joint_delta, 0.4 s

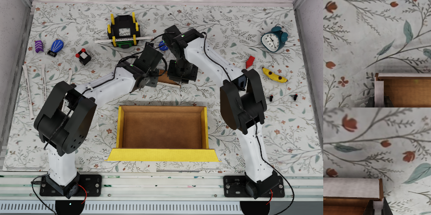R joints 31 137 114 -71 -3 42, 378 -67 17, -7 1 -100, -19 -98 1, 8. L joints -35 118 76 -23 -12 -21, 404 62 23, 47 -8 -88, -19 -98 -2, 9. Camera -6 11 867, 31 -1 -95, 1 -100 1

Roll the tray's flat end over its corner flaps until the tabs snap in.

R495494499499499506493 L502498498500498500531
